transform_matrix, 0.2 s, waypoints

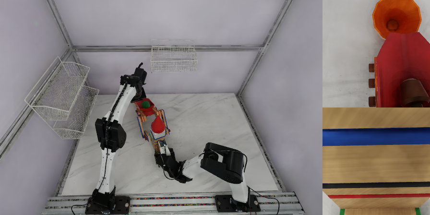R 271 52 18, 81 31 -49, 36 -93 -1, 63. L 514 200 200, 43 16 -89, 36 -93 1, 16. Camera -127 62 878, 65 -1 -76, -2 -100 0
right matrix: 0.460 0.356 0.813 0.271 0.168 -0.934 0.314 0.052 0.872 -0.008 -0.489 0.018; gripper: 0.063
left matrix: 0.829 0.357 0.430 0.514 0.320 -0.934 0.158 0.200 0.458 0.006 -0.889 0.200; gripper: 0.016

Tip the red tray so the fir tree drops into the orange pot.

right matrix: 0.477 0.364 0.800 0.267 0.198 -0.931 0.306 0.049 0.856 0.012 -0.516 0.008; gripper: 0.022
left matrix: 0.859 0.365 0.360 0.510 0.338 -0.931 0.139 0.197 0.386 0.002 -0.923 0.180
